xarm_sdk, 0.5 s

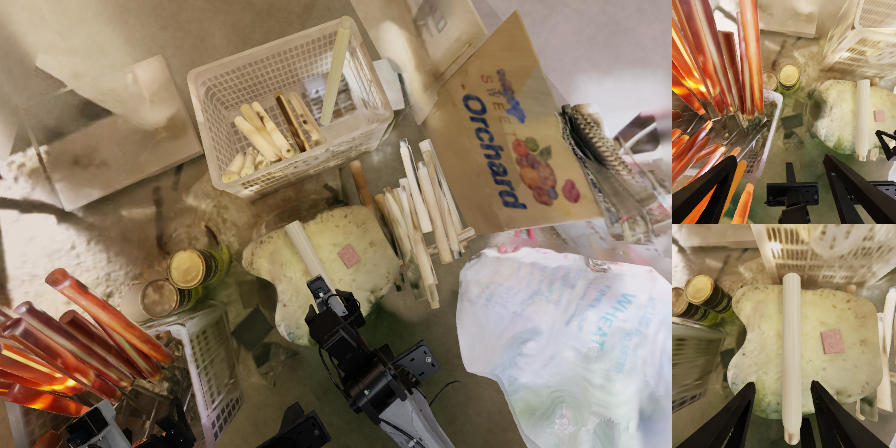R 261 -120 329, 54 5 -84, -5 -99 -9, 60. L 271 201 517, 46 -1 -89, -1 -100 1, 92. Camera 345 -199 1118, 6 -4 -100, -53 -85 0
right.set_servo_cartesian([260.9, -120.3, 328.8, -174.0, -32.1, -6.0])
right.set_gripper_position(555)
left.set_servo_cartesian([270.7, 201.5, 517.1, 179.5, -27.5, -0.3])
left.set_gripper_position(850)

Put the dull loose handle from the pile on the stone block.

right.set_servo_cartesian([260.9, -120.3, 330.6, -173.9, -32.5, -6.1])
right.set_gripper_position(569)
left.set_servo_cartesian([270.6, 201.4, 517.3, 179.4, -27.5, -0.3])
